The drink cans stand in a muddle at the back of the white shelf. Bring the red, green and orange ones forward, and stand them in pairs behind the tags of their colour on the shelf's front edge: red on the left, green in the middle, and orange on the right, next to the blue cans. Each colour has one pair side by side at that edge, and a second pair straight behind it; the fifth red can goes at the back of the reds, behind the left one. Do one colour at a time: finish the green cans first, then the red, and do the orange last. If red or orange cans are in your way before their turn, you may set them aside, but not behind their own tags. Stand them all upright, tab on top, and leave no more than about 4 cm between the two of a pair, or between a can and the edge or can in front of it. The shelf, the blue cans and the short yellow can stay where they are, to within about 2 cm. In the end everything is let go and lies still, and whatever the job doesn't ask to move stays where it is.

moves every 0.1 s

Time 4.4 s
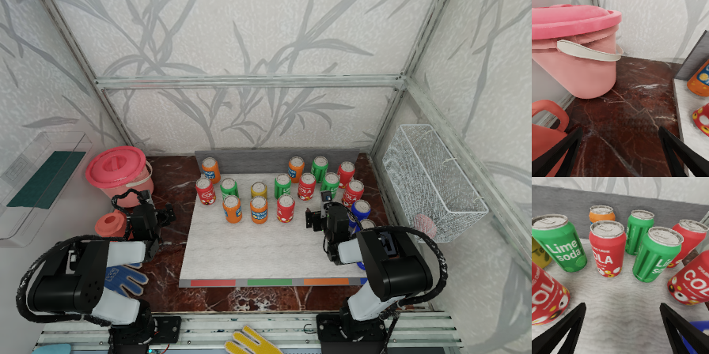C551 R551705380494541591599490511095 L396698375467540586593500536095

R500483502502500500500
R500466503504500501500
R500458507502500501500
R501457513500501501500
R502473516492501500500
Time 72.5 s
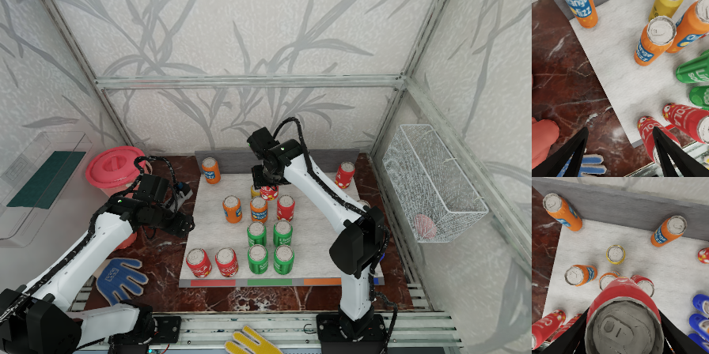C551 R501666377492588547598498520065 L432678352519589542591500460080

R466483480506504502490 L484488536504490499500
R465484481506504503490 L484488536504490499500
R464483484507504503490 L483489536504489499500
R462487486507504502490 L481489537503488500500
R461490486506504501490 L480490537503487500500
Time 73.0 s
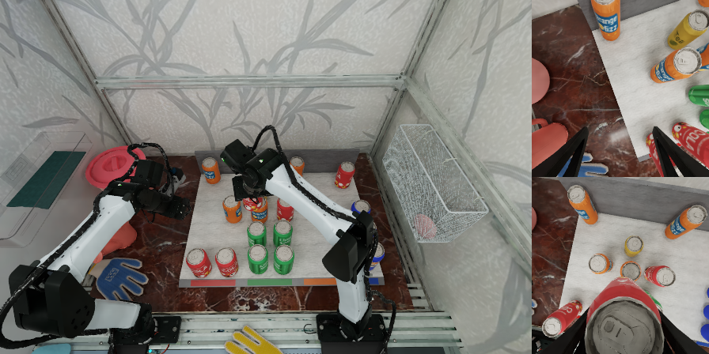C551 R487664366491588547598499520065 L426676365515587546596499471080

R461492485506504501490 L479489537503486500500
R463492483506504501490 L478490536503486501500
R467491483506504501490 L478490535502486501500
R477490491507504501490 L483492526502490501500
R480492494507504501490 L484493522502491501500
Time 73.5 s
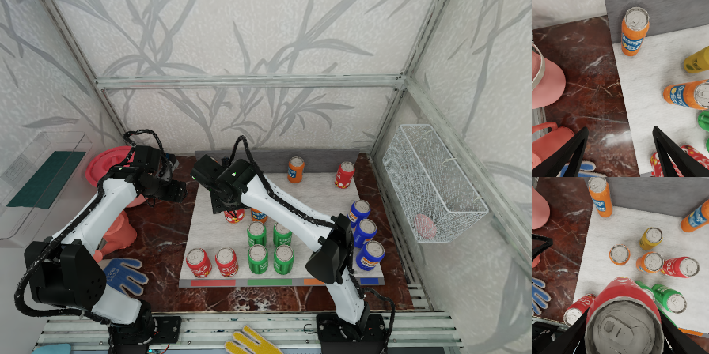C551 R474665356491588546598499520065 L421674377509586550599499484080

R483494496507504501490 L485494518501491501500
R481494497507503501490 L485494519501491501500
R480494496506502501490 L486495518501492501500
R484493499506502501490 L489497511501494501500
R489495502506502501490 L490497510501495501500
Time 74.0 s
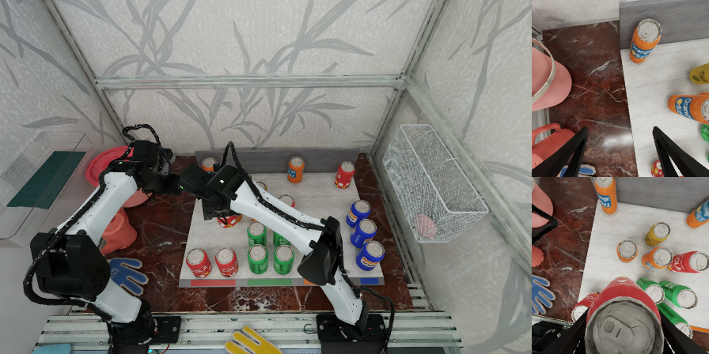C551 R469666352492588547598499519065 L418674382506586551600499490080

R492497504506502500490 L490496509501495501500
R492498505506502500490 L490495511501495501500
R490501504505501500490 L490495511501495502500
R489502503505501500490 L490496510501495502500
R489503502504501500490 L490497510500495502500
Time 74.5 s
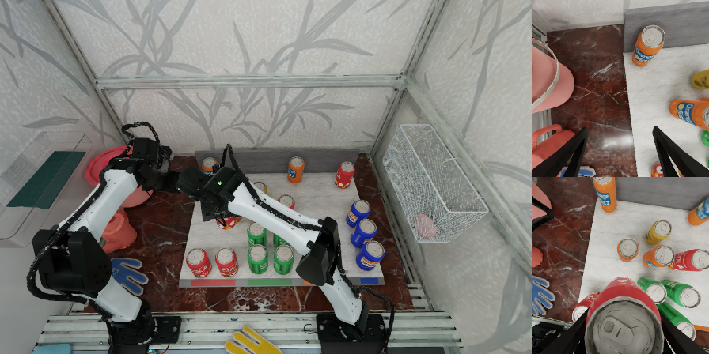C551 R468667352492588546598499518065 L417673384504586552600499493080

R490501503505501500490 L491497508500495501500
R491500504505501500490 L491497506500496501500
R492498505505500500490 L492498503500497501500
R493497505505500500490 L493498502500497501500
R493496505505500500490 L494498502500497501500
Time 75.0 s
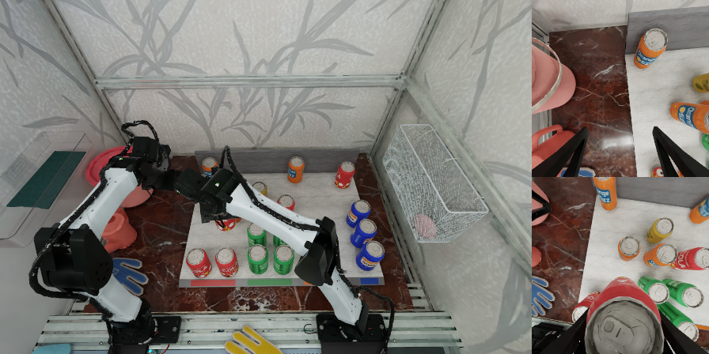C551 R467668351493589546598499517065 L416673386503585552600499495080

R493496505505500500490 L494498502500497501500
R493495505505500501490 L494498502
R496494504505500501490 L495499501
R497494504504501501490 L498501500
R498495503 L500502499
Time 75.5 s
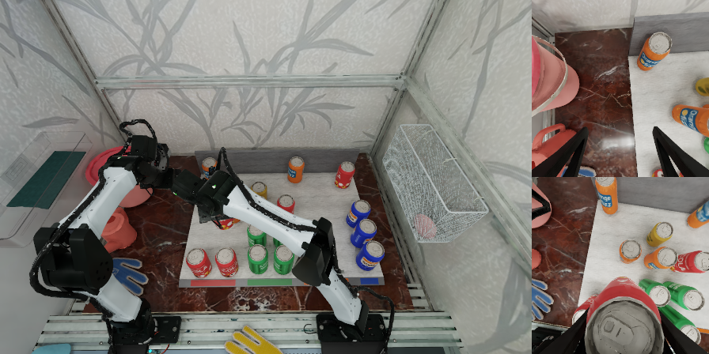C551 R466668352494587549598497517065 L415672386501585552600500497080

R499496502
hold
hold
hold
R501500496500500503490
R502499492501500505490
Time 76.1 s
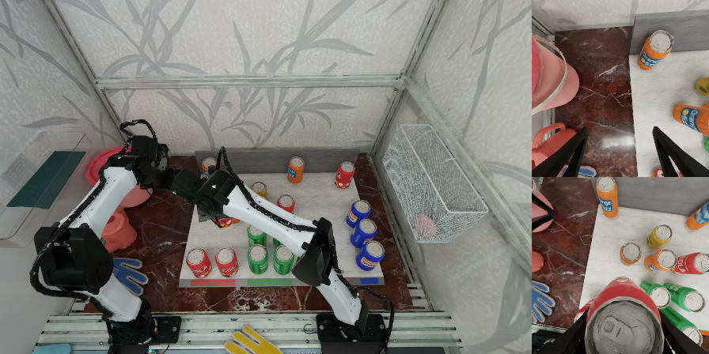C551 R466669353494586550599498517065 L414672386501586552600500498080

R502513490501499505490
R501517489501499505490
R498521494502499506490
R495525499502500506490
R495529501501500505490
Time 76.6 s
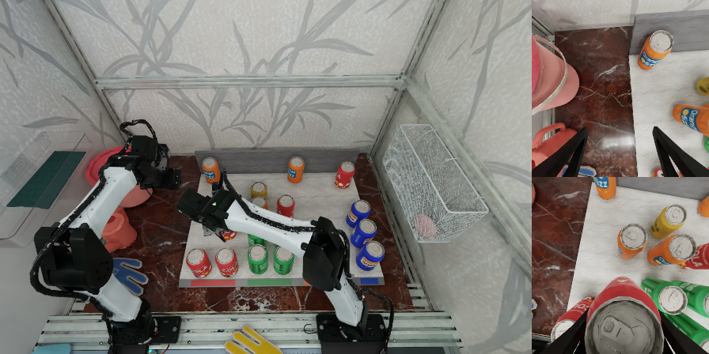C551 R467682349495587549598496518065 L414672386501586552600500498080

R495529501501500505490
R495523501502500505490
R495524501502500506490
R496526501502500505490
R497525501501500505490
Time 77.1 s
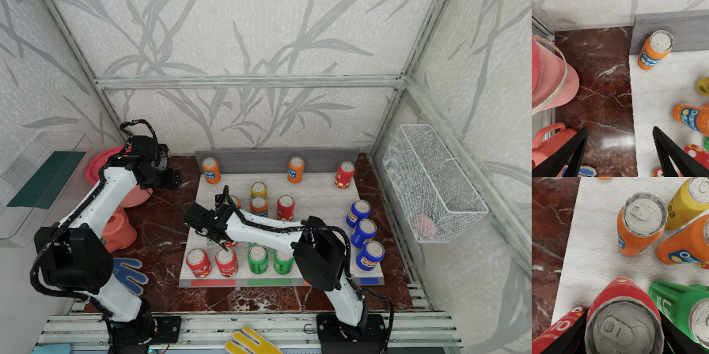C551 R467698350495587549598496517065 L414672386501586552600500498080

R497522501501500504490
R496517501501500504490
R497515500501500503490
R500513498499500501490
R503511496
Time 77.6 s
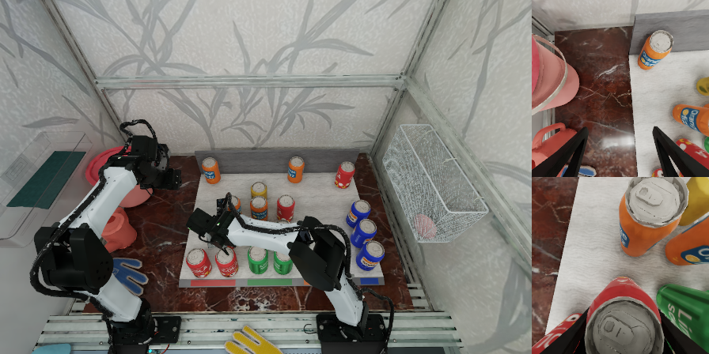C551 R465703350492586551599500517065 L414672386501586552600500498080

R505512495497499498516
R507515494496499496516
R506512495496499497513
R508511493495499496500
R508501493495498496500
R508491493495498497500
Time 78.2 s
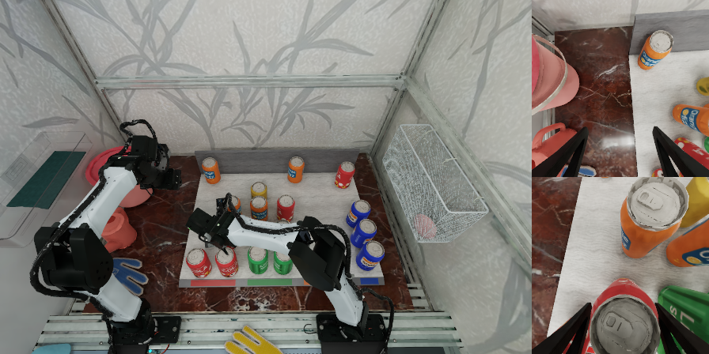C551 R465703351491585552599501516080 L414672386501586552600500498080

R508477493496499497500
R509466493496499498500
R511460492496499498500
R519458494497499498500
R526459496497499497500 L500499500
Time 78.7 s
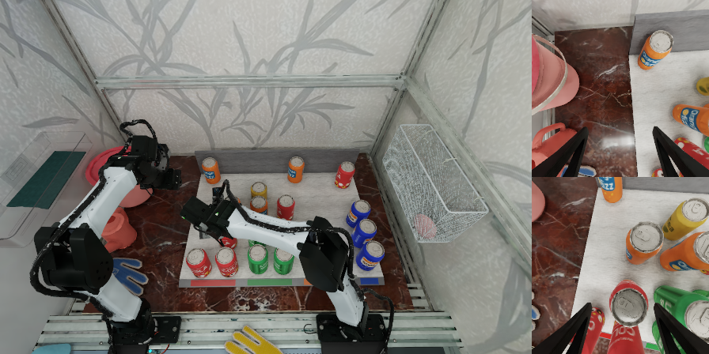C551 R463688352488584554599504516080 L414672386501586552600500498080

R529469496496499496500
R536480502496500495500 L508499500501504500500
R544490507496501495500 L518499499501507500500
R551499509495501494500 L530500498501511501500
R554505509495500494500 L540500497502515501500
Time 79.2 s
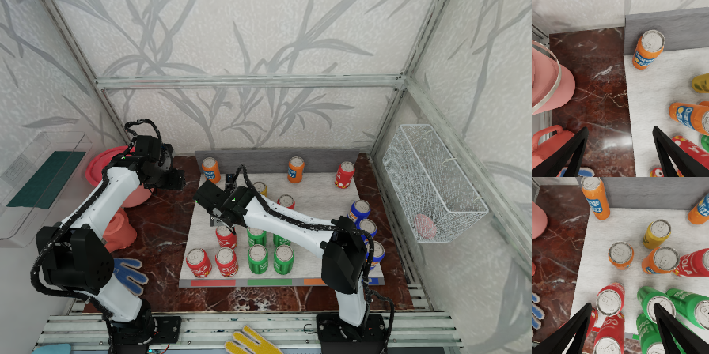C551 R475678357490582556599504512080 L420672386504585552600500492080

R550508508495499495500 L544501497502517500500
R546509507494498496500 L544501497502518500500
R542509506494497497500 L544502497502518500500
R541509506494497498500 L545503497502519499500
R541509505494497498500 L546503498503519499500
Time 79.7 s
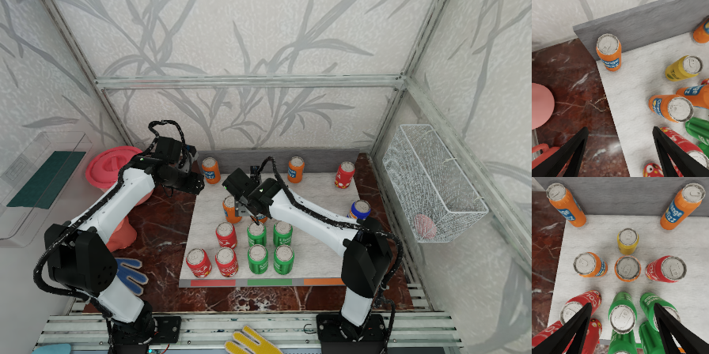C551 R493677364496582557600501506080 L437672384515584552596501471080

R540508505494497499500 L546503499503519499500
R539508505494496499500 L547503499503519499500
R539509505493496499500 L547502500503519499500
R538510505493496499500 L547499501503519498500
R537511504493496499500 L547498501503519498500
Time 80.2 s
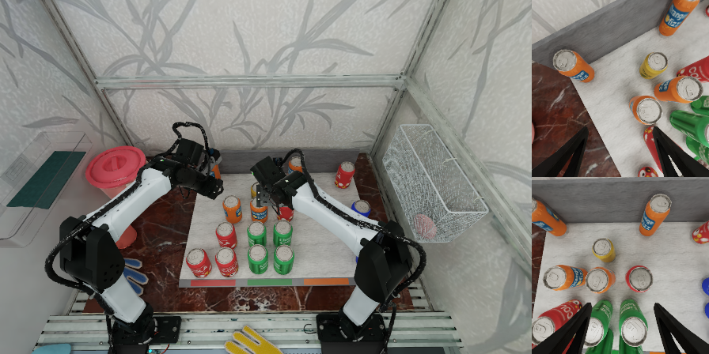C551 R510676371499582557600500502080 L454673383527584548587501451080

R537513503493495499500 L548498500503519498500
R536513503493495499500 L548499498503519498500
R536513504493495500500 L548500498503519497500
R535512505493495500500 L547500498503519497500
R535512504492495501500 L547499498503519497500
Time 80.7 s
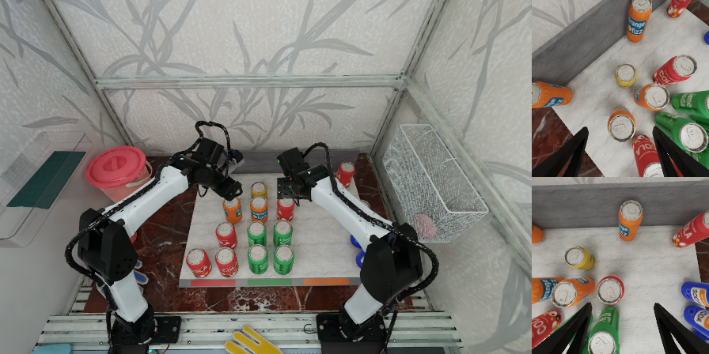C551 R527677378504583556600497498080 L472673382538582543574500433080

R534512504493495501500 L548499497503520497500
R533510503493495502500 L549499496503520497500
R532509504494495502500 L548500496502520498500
R531508504494495502500 L548501495501520498500
R531507506495495503500 L547502493501520498500
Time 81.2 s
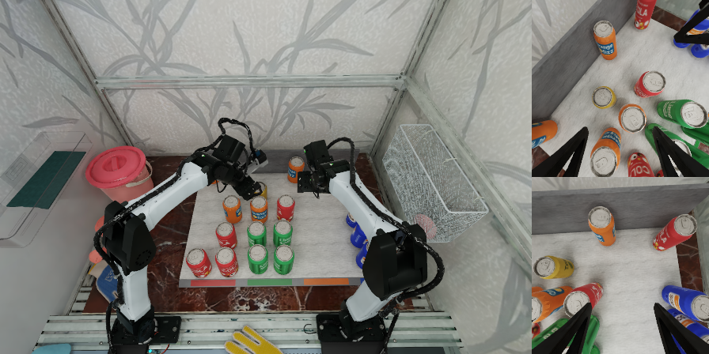C551 R544677383507584553600495494080 L491672383549579537558501418080

R530505508495495503500 L545505491500520499500
R529504510496495504500 L544505489499521499500
R528506511495494504500 L545505490499521499500
R526510510494494504500 L542506489499520499500
R515512505494494504500 L529508488498515500500
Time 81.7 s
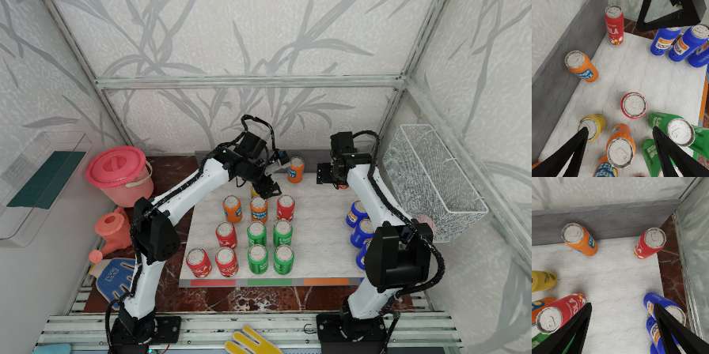C551 R560675389510583554599495490080 L508671382558577527539503408080

R511512503494494504500 L523512488497513500500
R509512501494494504500 L518514489497512500500
R510511503494494504500 L519514492498511500500
R510512501494495504500 L517514492498510500500
R507513498494495505500 L513515491498508500500
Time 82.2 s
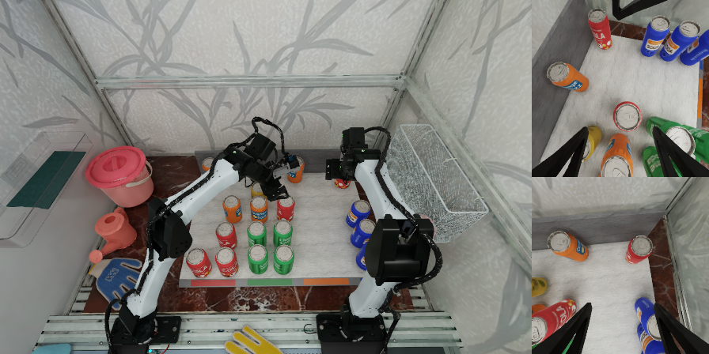C551 R567674393511583555599494489080 L514674381561577521530502405080

R502514496494494505500 L509515492498507500500
R500513496494494505500 L506516494498505500500
R499513497494494505500 L505518495498504500500
R499513498494495505500 L505521495498504500500
R500514497494495505500 L505521495498504500500
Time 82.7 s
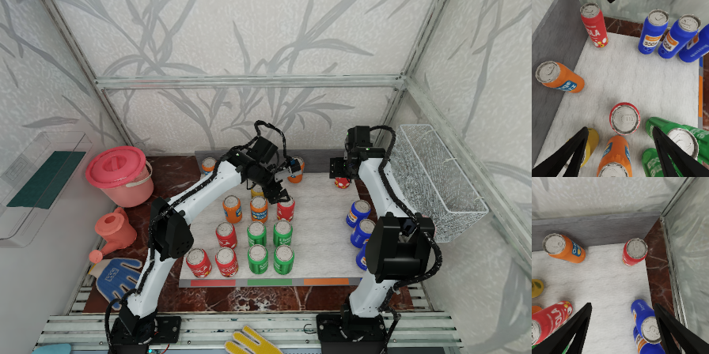C551 R570674394511583555599494490080 L516677380560578519528501404080

R499514496493495505500 L506515496499504499500
R496514494493495505500 L506510496499504498500
R494514494494495506500 L506507496499504498500
R493515493494495506500 L505508495499504499500
R493515493494495506500 L504507495499504499500
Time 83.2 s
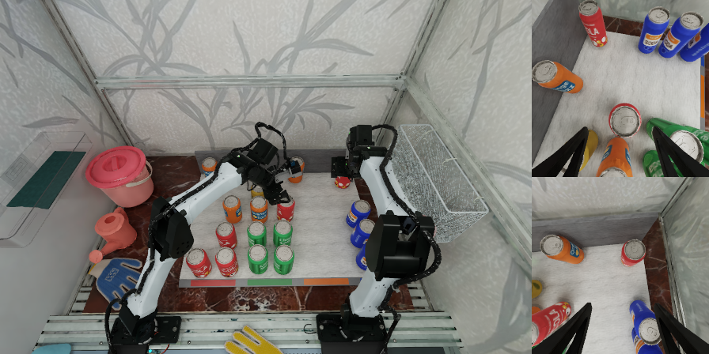C551 R571674395510583554599494490080 L516679380561577518527501404080

R493515493494495505500 L504508495499504499500
R494514493494496505500 L504507495499503500500
R494511495495497504500 L503504497
R496508496497498503500 L502502498
R498504497
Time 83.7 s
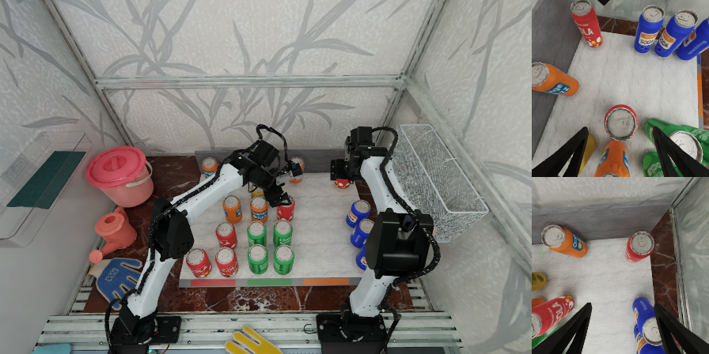C551 R570677393505586551600498494080 L517680379562577516524501403080

R499502499 L500502501
R500502499 L499502501
L499502501
hold
hold
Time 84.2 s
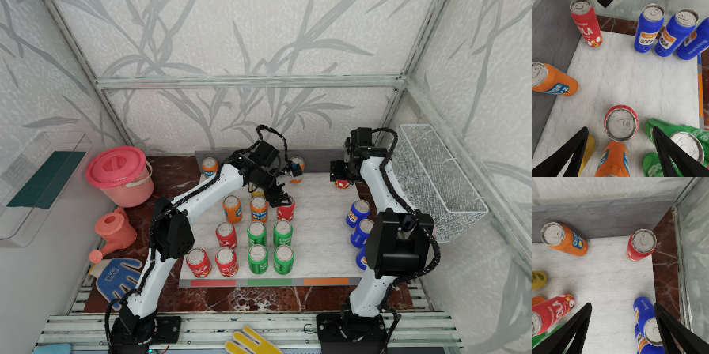C551 R569678393504587550600499494080 L517681379562577516524500403080

R501498501
R501498501
R501498501
R501498501
R501498501
R504498508502501499500 L503513500499500504500
R508498516503502499500 L507527501498501507500
R513498528505502499500 L506541500498500509500
R518498539506503499500 L502549497498500509500
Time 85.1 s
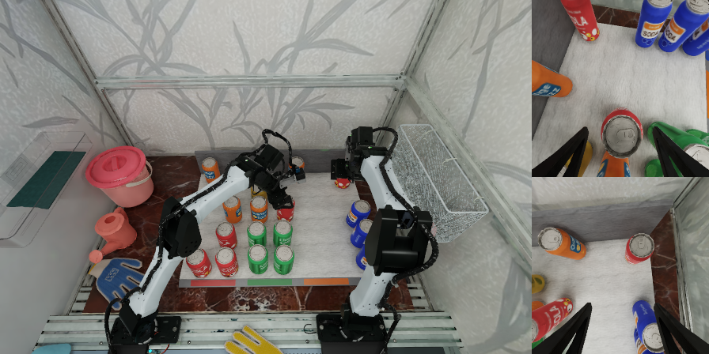C551 R571678395504586551600499493080 L520687380560579514523500403080

R520496545507503499500 L498543497500500506500
R520494546508503499500 L499535502502500503500
R519494545508503499500 L501525506504499500500
R519494544508503499500 L501519506504499500500
R518501542508503499500 L501512506503499500470
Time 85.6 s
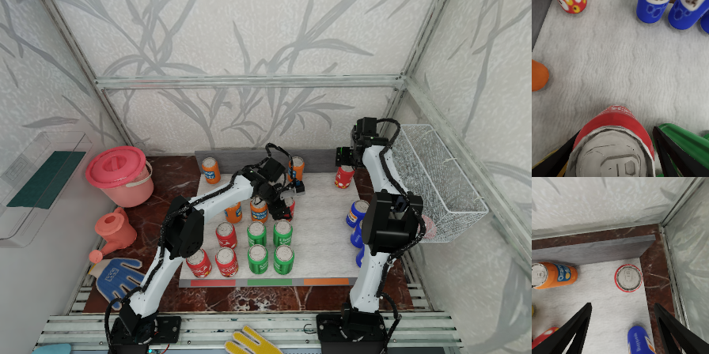C551 R579678413508582557599499488080 L519702378555583512523499403073

R517508539507503499500 L501505505503499500470
R512516528505502499500 L501503502502500500483
R508519520504501499500 L500503502502500500485
R504511513504501499500 L502488503503500497485
R503507509 L504473505505500495485
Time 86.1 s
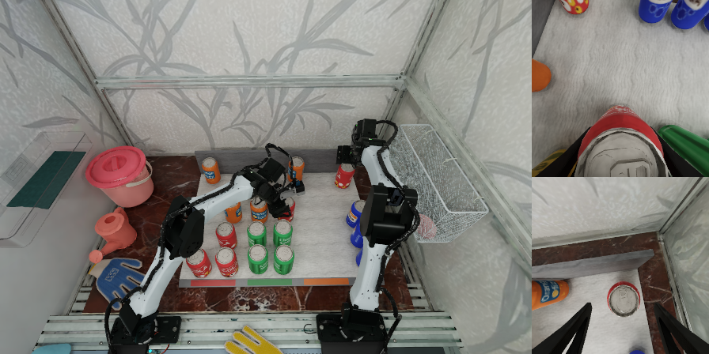C551 R583684421510579561599499486080 L519702379555583513523499403066

R502504507 L505458506507500492490
R502504505 L506454506507500491490
R502505503 L506440506508500489490
R502506503 L506425505509501487490
R501506502 L506425505509501487490
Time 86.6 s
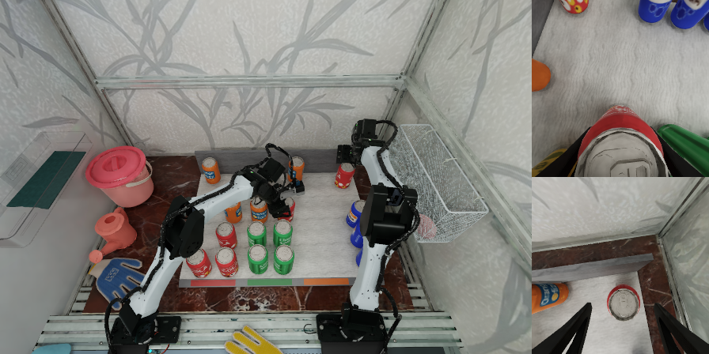C551 R583684422510578562599499486080 L519701378555583512523499403066

R501505501 L508426504509501487490
R501503500 L508416505511501485490
L507422505510501485490
L506427504509501486490
L506428504509501486490
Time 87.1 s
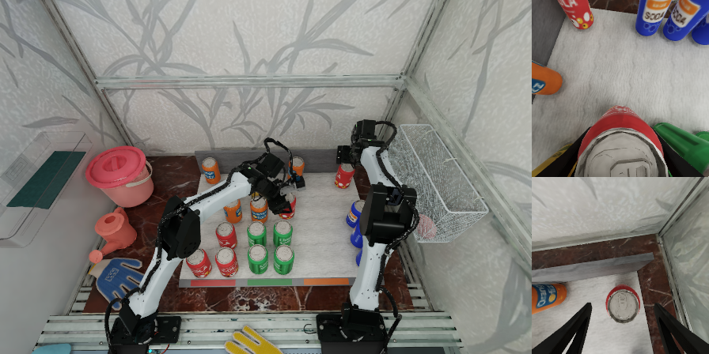C551 R583685422510578562599498486080 L520694378557581514523500403066

L503419504509501485490
L503422504509501485490
L503424504509501486490
L501415503510501484490
L502421502510501485490
